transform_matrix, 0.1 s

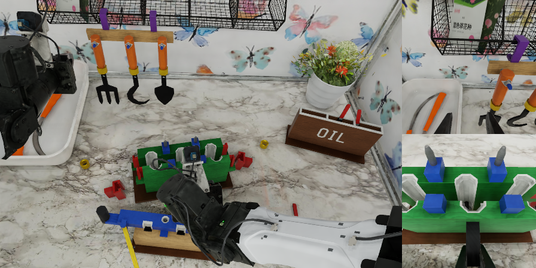R 310 -27 87, 77 13 -63, 17 -99 0, 14. L 505 248 268, 96 -1 -28, 0 -100 1, 38. Camera 1 -4 698, 59 -7 -80, -3 -100 6
right matrix: 0.620 0.166 0.767 0.310 0.104 -0.986 0.130 -0.027 0.778 -0.001 -0.628 0.087; gripper: 0.014
left matrix: 0.281 -0.003 0.960 0.505 0.009 -1.000 -0.005 0.248 0.960 0.011 -0.281 0.268; gripper: 0.038

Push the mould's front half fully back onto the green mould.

right matrix: 0.598 0.176 0.782 0.320 0.090 -0.984 0.152 -0.017 0.796 -0.020 -0.605 0.092; gripper: 0.000
